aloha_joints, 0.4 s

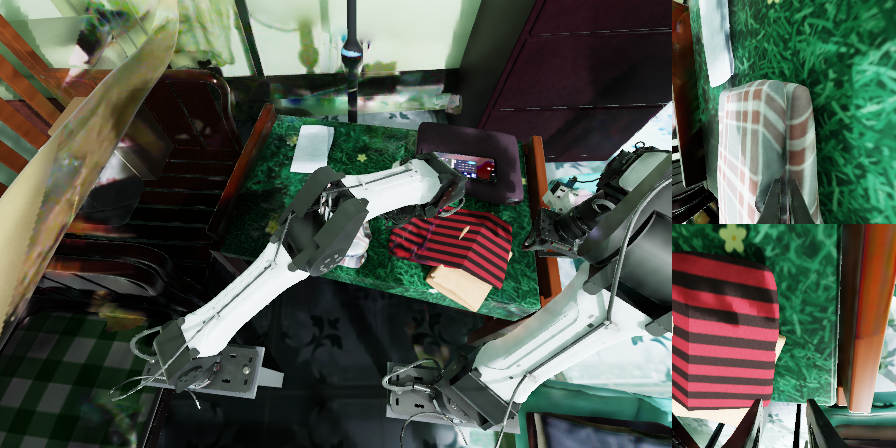R joints -37 115 76 -55 -9 -25, 288 -407 88, 3 17 -98, -22 -96 -17, 33. L joints -50 159 135 -79 -43 -38, 393 -63 57, 42 57 -71, -13 -73 -67, 8. Camera -17 -60 686, 48 10 -87, 11 -99 -5
[-0.874, 2.778, 2.353, -1.382, -0.757, -0.671, 0.08, -0.654, 2.015, 1.329, -0.967, -0.149, -0.439, 0.35]

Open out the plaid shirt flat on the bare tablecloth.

[-0.866, 2.706, 2.333, -1.416, -0.761, -0.663, 0.00, -0.654, 2.015, 1.329, -0.967, -0.149, -0.439, 0.36]
